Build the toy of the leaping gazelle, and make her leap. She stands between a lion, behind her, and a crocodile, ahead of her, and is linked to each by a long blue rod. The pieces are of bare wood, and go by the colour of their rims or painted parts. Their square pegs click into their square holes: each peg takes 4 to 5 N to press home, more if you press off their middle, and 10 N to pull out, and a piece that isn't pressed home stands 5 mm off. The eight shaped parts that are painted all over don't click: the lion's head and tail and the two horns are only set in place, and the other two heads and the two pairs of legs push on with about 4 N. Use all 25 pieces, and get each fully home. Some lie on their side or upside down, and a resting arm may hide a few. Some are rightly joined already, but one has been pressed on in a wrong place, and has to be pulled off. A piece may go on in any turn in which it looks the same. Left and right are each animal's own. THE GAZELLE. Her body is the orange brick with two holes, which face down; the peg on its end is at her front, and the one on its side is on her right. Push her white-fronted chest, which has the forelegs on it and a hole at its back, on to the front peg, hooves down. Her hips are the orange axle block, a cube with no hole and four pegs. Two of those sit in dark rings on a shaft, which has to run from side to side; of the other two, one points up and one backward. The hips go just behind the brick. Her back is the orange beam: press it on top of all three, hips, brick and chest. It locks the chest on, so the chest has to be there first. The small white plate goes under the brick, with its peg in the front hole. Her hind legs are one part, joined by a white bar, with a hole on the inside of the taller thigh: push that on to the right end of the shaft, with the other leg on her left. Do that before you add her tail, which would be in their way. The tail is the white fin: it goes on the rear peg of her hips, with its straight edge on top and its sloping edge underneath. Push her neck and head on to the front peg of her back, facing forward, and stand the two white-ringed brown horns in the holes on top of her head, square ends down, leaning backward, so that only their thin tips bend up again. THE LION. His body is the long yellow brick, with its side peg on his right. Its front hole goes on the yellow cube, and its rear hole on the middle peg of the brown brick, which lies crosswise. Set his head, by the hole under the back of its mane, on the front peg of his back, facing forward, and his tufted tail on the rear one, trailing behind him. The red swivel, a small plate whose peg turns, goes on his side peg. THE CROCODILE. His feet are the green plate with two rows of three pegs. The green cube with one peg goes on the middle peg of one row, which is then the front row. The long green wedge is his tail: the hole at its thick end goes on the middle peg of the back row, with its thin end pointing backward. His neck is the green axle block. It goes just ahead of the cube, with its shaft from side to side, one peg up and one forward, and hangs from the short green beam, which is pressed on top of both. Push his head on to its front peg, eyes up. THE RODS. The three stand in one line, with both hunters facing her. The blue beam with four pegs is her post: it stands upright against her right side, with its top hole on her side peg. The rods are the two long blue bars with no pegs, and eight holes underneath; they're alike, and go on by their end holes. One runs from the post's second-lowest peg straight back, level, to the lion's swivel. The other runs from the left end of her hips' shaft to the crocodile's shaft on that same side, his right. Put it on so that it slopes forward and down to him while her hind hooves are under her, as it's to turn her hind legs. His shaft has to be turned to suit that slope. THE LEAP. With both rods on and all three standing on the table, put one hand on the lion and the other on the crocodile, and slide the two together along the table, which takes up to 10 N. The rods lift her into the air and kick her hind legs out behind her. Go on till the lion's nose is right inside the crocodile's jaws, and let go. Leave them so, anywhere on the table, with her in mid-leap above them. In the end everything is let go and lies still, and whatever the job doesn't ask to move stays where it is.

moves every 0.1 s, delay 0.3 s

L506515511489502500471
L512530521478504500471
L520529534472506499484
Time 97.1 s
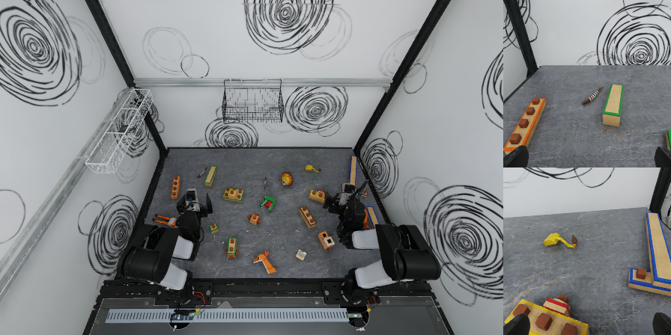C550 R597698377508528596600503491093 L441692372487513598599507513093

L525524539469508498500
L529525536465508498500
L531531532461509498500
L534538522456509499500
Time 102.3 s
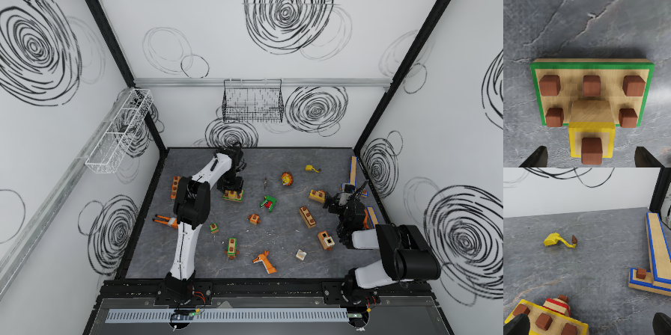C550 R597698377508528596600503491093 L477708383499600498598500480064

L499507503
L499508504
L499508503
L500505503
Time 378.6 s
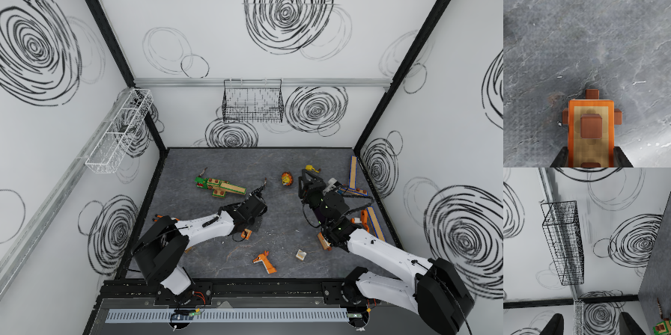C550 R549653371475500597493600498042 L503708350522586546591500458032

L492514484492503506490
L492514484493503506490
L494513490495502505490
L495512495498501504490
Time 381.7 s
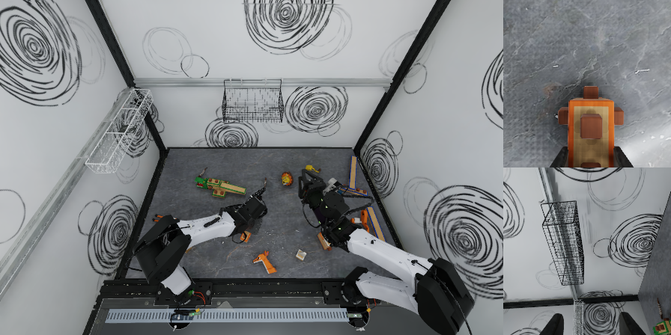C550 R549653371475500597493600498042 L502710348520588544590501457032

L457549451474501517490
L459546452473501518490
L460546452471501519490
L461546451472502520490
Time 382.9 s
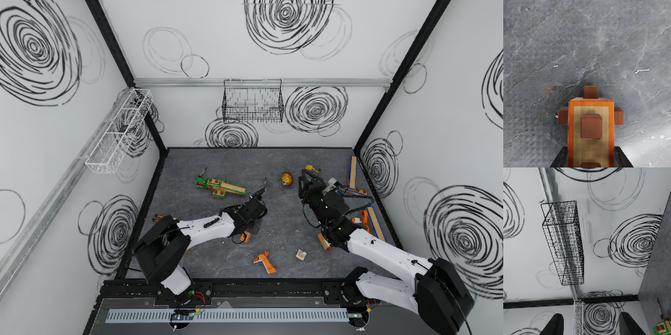C550 R549653371475500597493600498042 L502710348521587544590500457032

L500502501
L500502501
L500502501
L500502501
L500502501
L498495499499500501490
L495487496498500503490
L503475503503500500490
L511463511509500496490
L523461523520499489490
L535458534531499483490
L535467532533499481490
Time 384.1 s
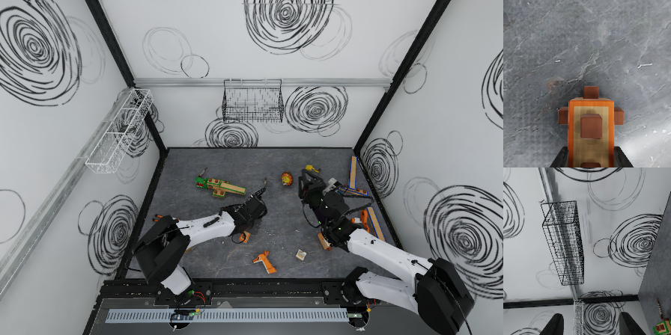C550 R549653371475500597493600498042 L501710347518589542590502456032

L529479524531498483490
L520488518523498487490
L516494514517499490490
L511496513512499493490
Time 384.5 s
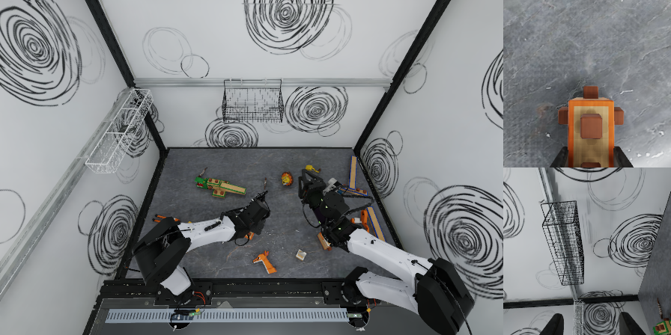C550 R549653371475500597493600498042 L507708350526579555590501456032

L507501509508499496490
L505500507506499498490
L503499505504499499490
L501499502
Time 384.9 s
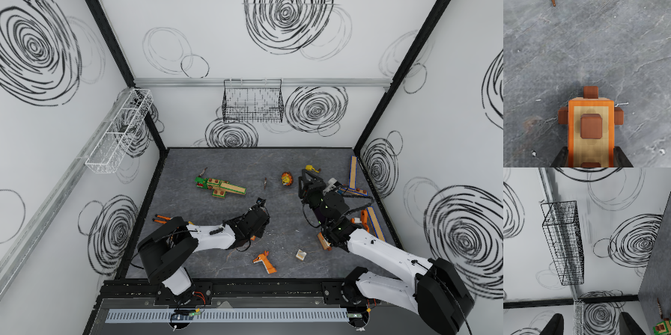C550 R549653371475500597493600498042 L510711352532570564590500456032

hold
hold
L501499501502500500534
L501499501502500500534
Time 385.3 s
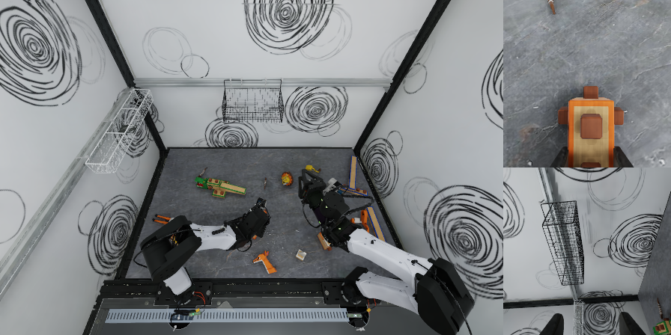C550 R549653371475500597493600498042 L511711353532568566590500456032

L501498502502500500523
L504492504503500498500
L504490504503500498500
L505490504503500498500
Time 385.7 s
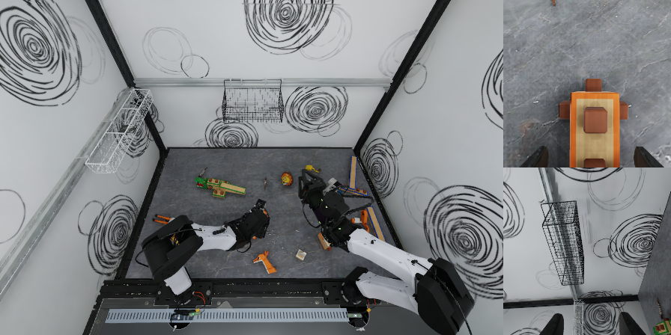C550 R549653371475500597493600498042 L510713352531570565590501456064

R499519503494499486520 L498487496501499499500
R499538506488497471520 L491484489499498501500
R500551508483495459511 L482476486498494501500
R503556508481493453500 L476467488498490499500
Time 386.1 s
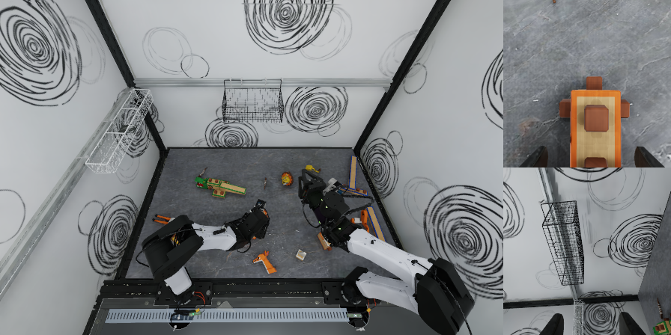C550 R549654371475501597495600498051 L509714352530570564590501456064

R508558503479490452500 L462464501497480498500
R512559498477488452500 L452465512495473498500
R516558492476485454500 L441468523495465497500
R519556487474483455500 L435467529496460496500
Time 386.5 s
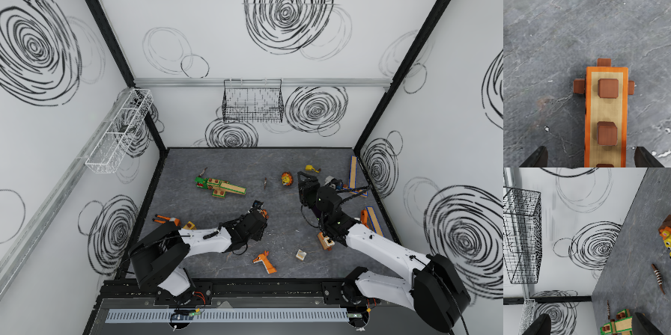C550 R549667374476528593533592481061 L503709347525574562592501461064

R523554480473481457500 L430474524497458496500
R524551475471479459500 L427479519497457496500
R527546468469477462500 L424482511497456497487
R529542463468475465500 L423481507498456497487
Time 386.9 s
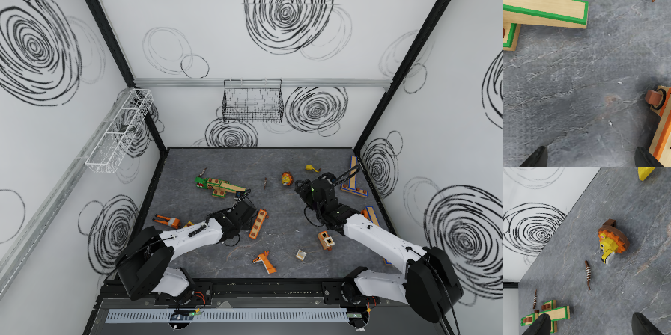C550 R554682372482558580570564469061 L484704355503579561600499497064

R531536457466474468500 L424478500499455498492
R531531452464473471500 L424478495500455499500
R531524446462471474500 L426477488501455499500
R531518442461471478500 L426477483501455500500
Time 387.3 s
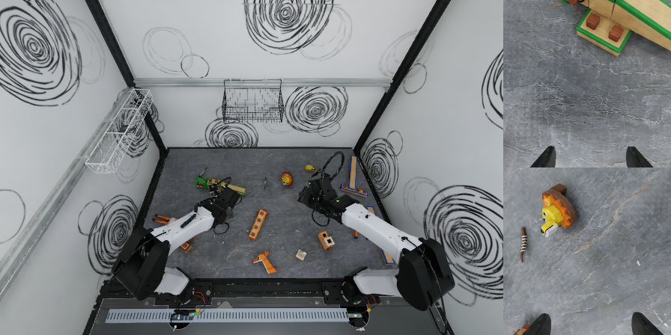C550 R561693365491582556592529473061 L460703358478584550591500541052

R532509437459470482500 L429482480503456501500
R531503434457470485500 L433486479504457502500
R528495434457472489500 L443496482505465503500
R526489434457473493500 L451503486505472503500
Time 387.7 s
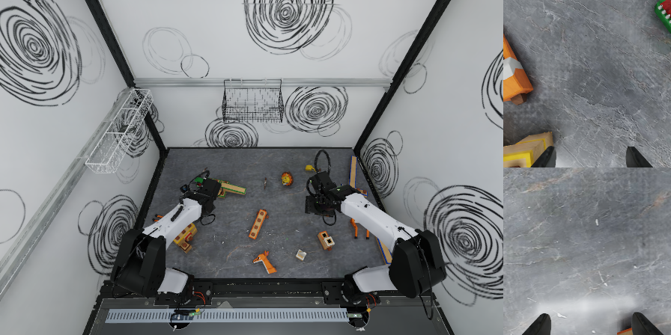C550 R568697352499597525600502494061 L438701355460586532563501578052

R520491446465479496500 L465509491503482503500
R516494458472485498500 L474512494501489503500
R511502468480491499500 L485505499501494504500
R508507475486496499500 L490498500502496504500
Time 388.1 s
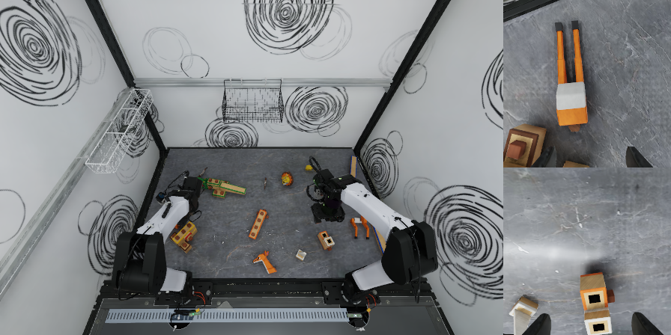C550 R574696341504600496599496517061 L423702351452586519538500593052

R506506480490499499500 L492493501503498504500
R505505482491500499500 L492492501503498504500
R504502486493500499500 L493492501503498504500
R503501487493500499500 L493491502503498504500
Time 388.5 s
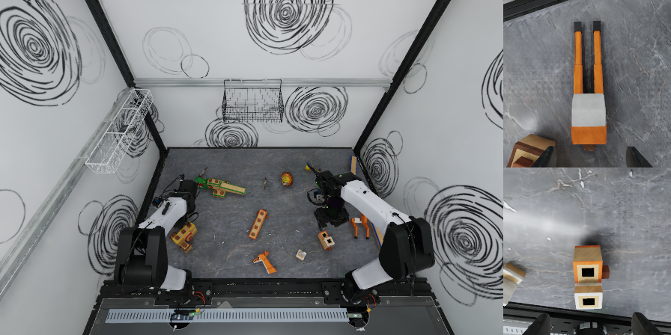C550 R577697334506598482596499527061 L420707349451586515532502595052

R503501487493501499500 L493491501503498504500
R503501487493501499500 L493491501502498503500
R503501487493501499500 L493491501502498503500
R504501487493501499500 L493491501502498503500
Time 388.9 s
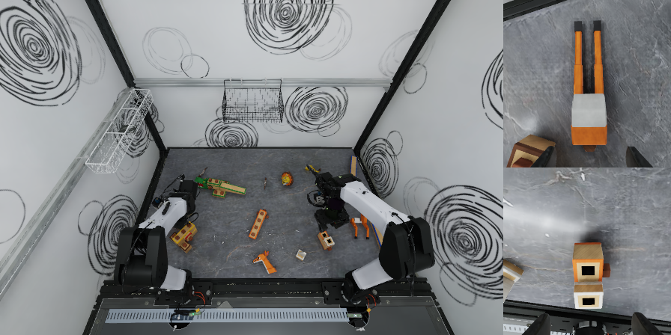C550 R577697334506598482596499527061 L420707349451586515532502595052

R503501487493501499500 L493491501502498503500
R503501487493501499500 L493491501502498503500
R503501487493501499500 L494491501502498503500
R503501487493501499500 L495492502502499503500
R503501487493501499500 L497493502503499502500
R504501487493501499500 L498493503503499501500
R504501489494501499500 L498493503
R503501493496501499500 L499494503
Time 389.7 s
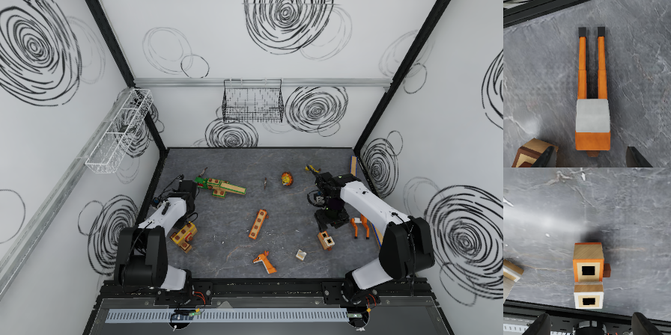C550 R577697334506598482596499527061 L418706349449585514531503595052

R501500495 L499494503
R501500496 L499494503
R501500496 L499494503
R501500496 L499494503
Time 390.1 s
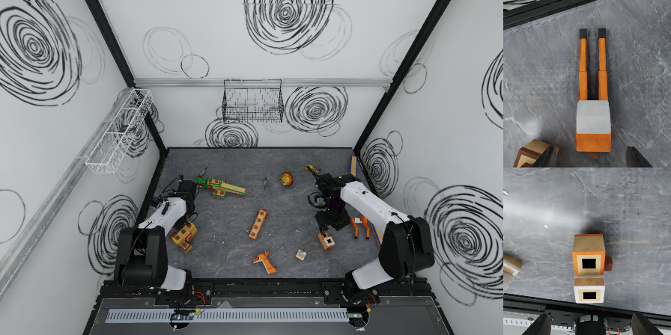C550 R577697332506597478596500527061 L418706348449585514531503595052

R501500497 L499494503
R501500497 L499495503
R501500497 L500497502
R501500497 L500498502
R501500497 L500498502
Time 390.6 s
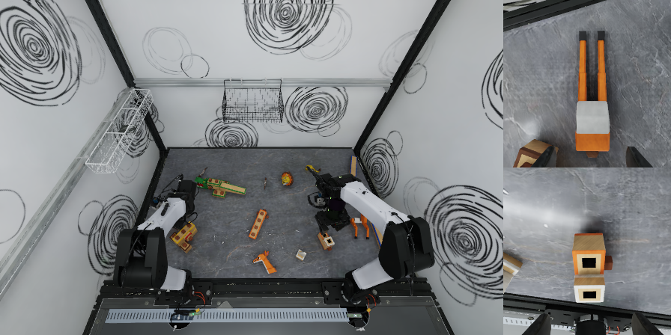C550 R577697332506597478596500527061 L418705349449585515530501595052

R501500497 L500498502
R500500498 L500498502
L500498502
L500498502
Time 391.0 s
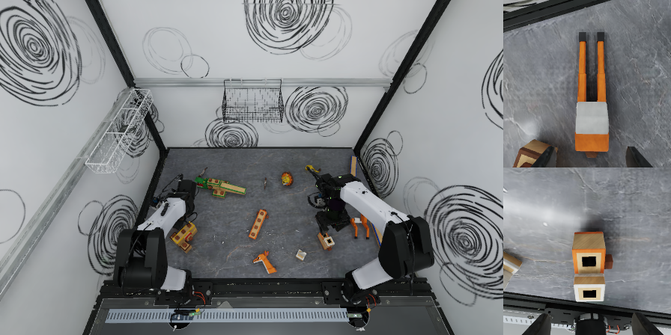C550 R578697331507597477596500527061 L418705349449584515530501595052

L500498502
hold
hold
hold
R500508498500499500500 L496508500
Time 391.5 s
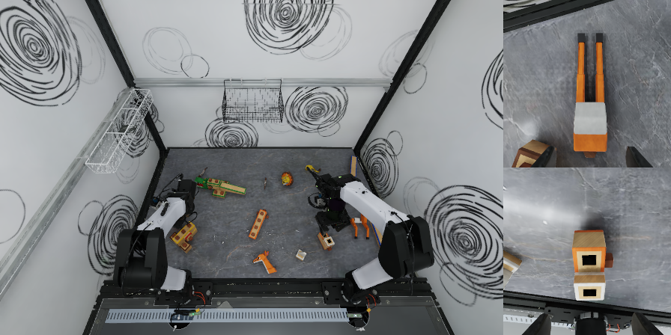C550 R578697331507597476596500527061 L418705349449584516530500595052

R499516497499498500500 L491516501500500501500
R499523496 L488522502
R499523500 L489527501
R498520503503498501500 L491527501497503501500
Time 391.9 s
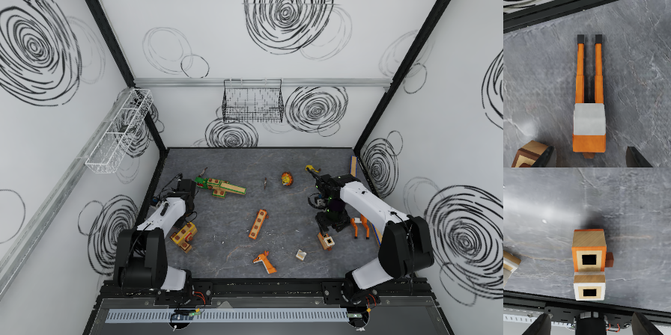C550 R578698330507597475596500526061 L417705350448584516529500596052

R497516505504498502500 L493523502498503500500
R497513506504498502500 L494520501498503500500
R497512505504498502500 L496518501498503500500
R497511504503498501500 L497519499497503500500
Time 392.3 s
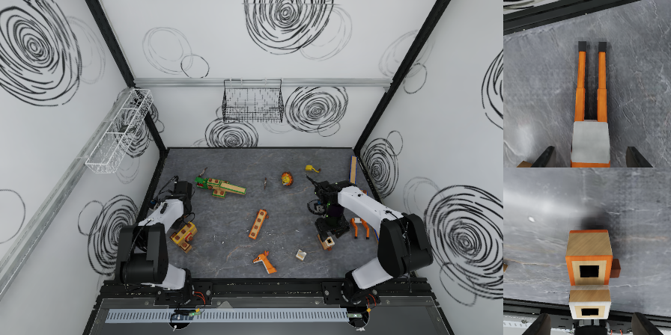C550 R579705327508596472596500526061 L413710351447583516528499596052

R498511503503499501500 L497520498496503499500
R498510503503499501500 L497520497496503499500
R498508504503499501500 L498518497496502499500
R497505505503499501500 L501516496497503499500
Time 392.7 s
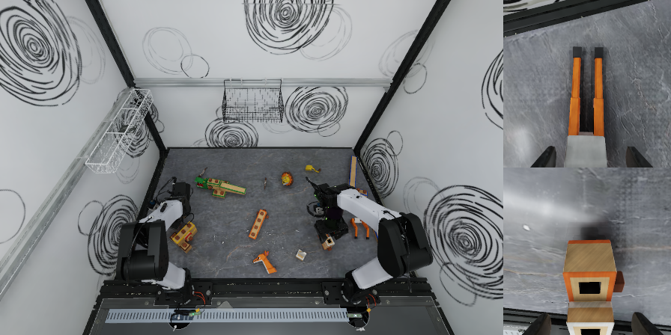C550 R579708327507596473596500527061 L411712352447583518528498596052

R497503505503499501500 L502514496497503499500
R498502504 L502513495497502498500
R498502503 L502512495496502498500
R498502503 L503511495496502498500
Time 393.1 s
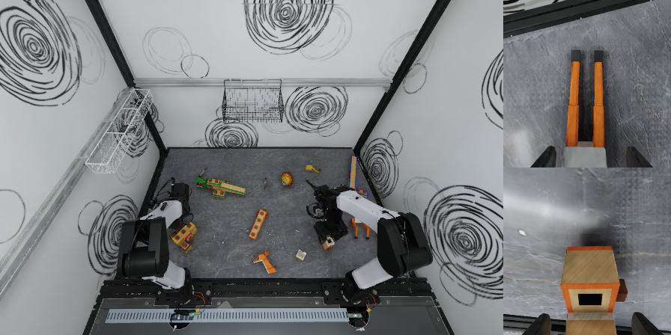C550 R579710327507596474596500527061 L410714352446582518529498596052

R498502503 L503511495496502498500
R498502503 L503511495496502498500
R498501503 L503511495496502498500
R498501503 L503511495496502498500
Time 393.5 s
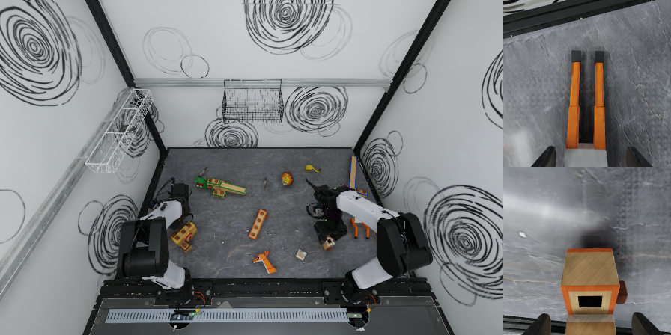C550 R579710327507596474596500527061 L410714352446582518528498596052

R498501503 L503511495496502498500
R498501502 L503511495497502498500
R498501502 L503509496498502498500
R498501502 L503506498
R499501502 L502503501
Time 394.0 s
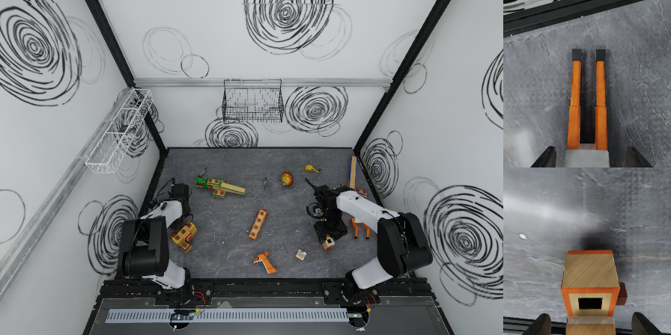C550 R579710327507596475596500527061 L410715352447583516529500596052

R499501502 L502502501
L502503500
L502503500
L502503500
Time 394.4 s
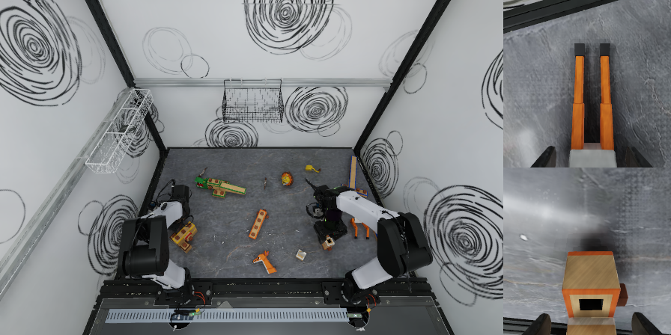C550 R579710328507597475596500527061 L410716351447583516530501595052

L502503500
L502503500
L502502499
L502502499
hold
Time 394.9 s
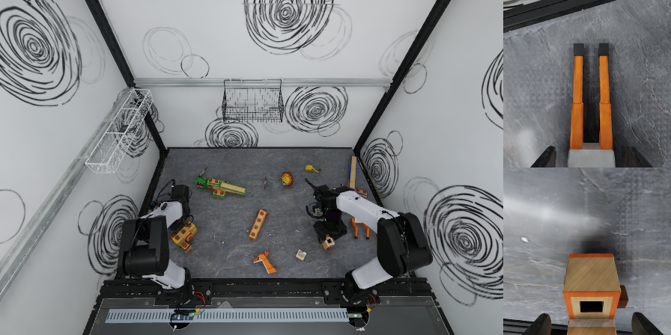C550 R578710328507597475596500527061 L410716351447583516530500595052

hold
hold
R500499500500499500460 L500500500500500500467
R500499500500500500460 L500500500500500500467
R500499500500500500475 L500500500500500500482
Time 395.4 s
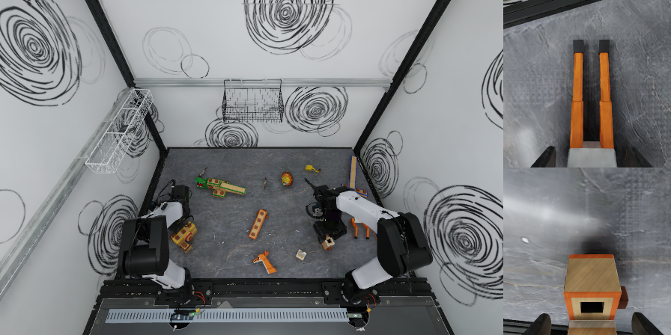C550 R578710328507597476596500527061 L411717351448584516530500595052

R500500500500500500488 L500500500500500500488
R500499500500500500488 L500500500500500500488
R500499500500500500488 L500500500500500500488
hold
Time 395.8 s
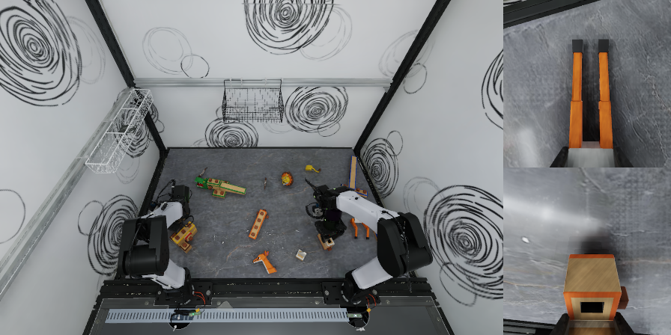C550 R578710328507597476596500528031 L411717351448584516530500595031

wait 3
R501490496498501500490 L501492497498500500490
R501480493497501499490 L502484493496501499490
R494471497498507501490 L509475502499506497490
R486464503501513504490 L516466513502512495490
R469466514502526509490 L530464531508523491490
R455469520502537513490 L544466544512533489490
R443471524498545516490 L557470546513541488490
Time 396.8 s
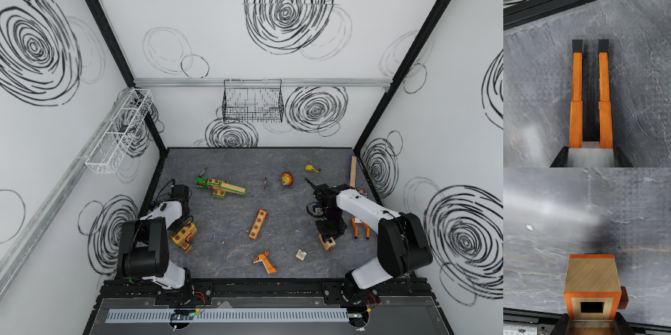C550 R578707327506596473597501526031 L411714350450585515532502595031

R436474526493548518490 L564469546515545488490
R433472525488549520490 L568463545518547490490
R432469526485549521490 L570457543520549491490
R431463526481547521490 L573452538523549493490
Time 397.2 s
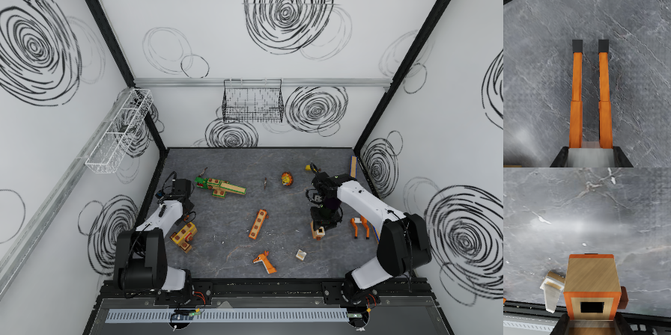C550 R563696336484596479598515490031 L426707360470588536562490578031

R431459526478545522490 L573448534524549494490
R432455523473542522490 L574443527527549495490
R433452520469540522490 L574439521528549496490
R436449518465535521490 L574435514531548496490
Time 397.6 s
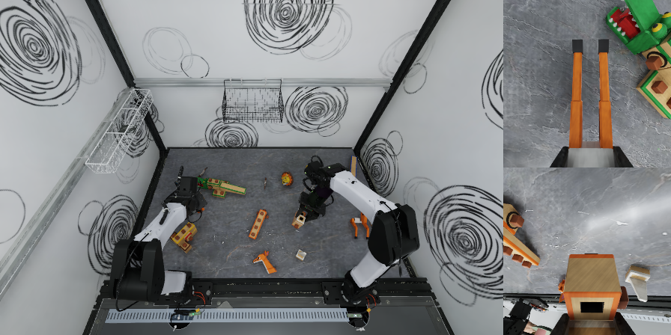C550 R546689344460589479584527452031 L443700367496585553586476545031

R439447516464531521490 L574432508533548497490
R449451513467524519490 L572428501535547497490
R458456510471518516490 L570427494536547497490
R473470507482510511490 L567425485538546497490
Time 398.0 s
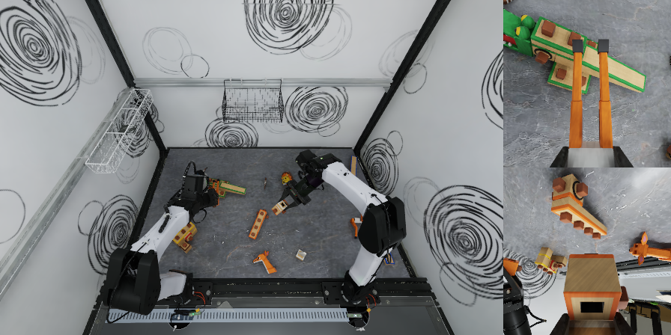C550 R526675352433570477551522417031 L466688369531571563594467491031

R485483505492505507490 L565423479540545497490
R493491503497502504490 L561422471542544496490
R495493503499501503490 L557422466543544496490
R496493503499501503490 L550427464542539495490
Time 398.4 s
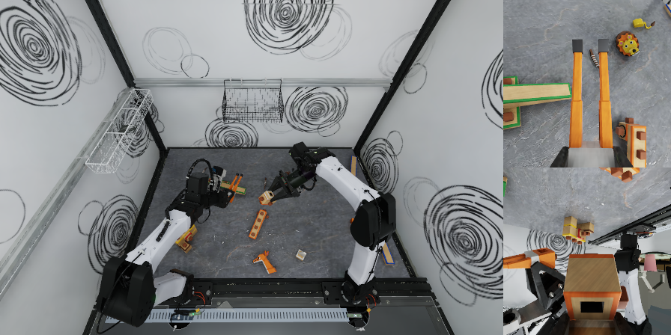C550 R517667354423558474538509408031 L482677365557556560581471450031

R495493503499501504490 L544432463540535495490
R495493503499501504490 L536445473532526494490
R495493503500501504490 L528459483525517494490
R496493503499500503490 L522474492516511495490
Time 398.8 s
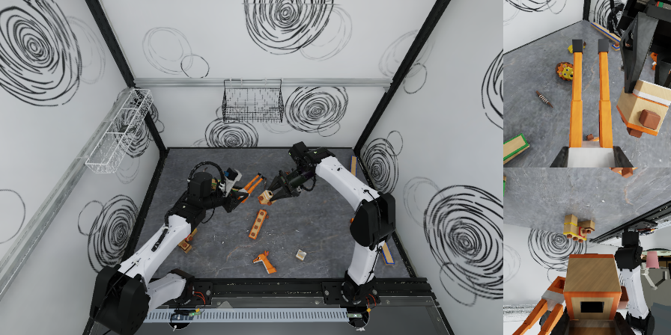C550 R517667354422557474537508408031 L498661355582534546551493414031

R496493503500500503490 L518485496510507496490
R496493503500500504490 L513490497507505497490
R496493503500500504490 L509489497506504497490
R496493503500500504490 L506486496506503497490
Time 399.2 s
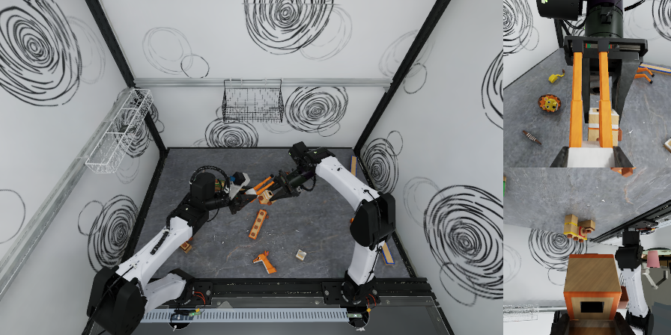C550 R517667354422557474537508407031 L505656351588526539539504408031

R496493503500500504490 L505485497506503497490
R496493503500500504490 L505486497506503497490
R496493503500500504490 L505486497506503497490
R496494503500500503490 L505486497506503497490
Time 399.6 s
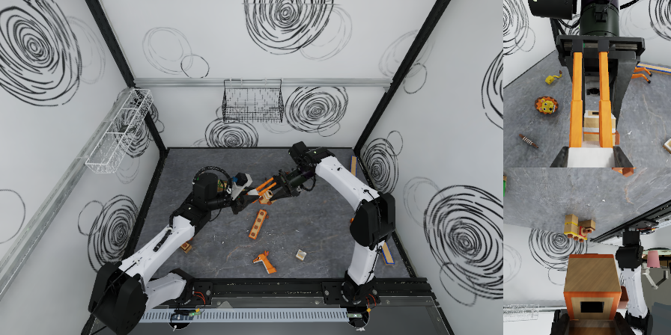C550 R517667354422557474537508407031 L506657351589526538538505408031

R497496503 L505486497506503497490
R499498502 L505487497506503497490
L505488496505503497490
L504489496504503497490
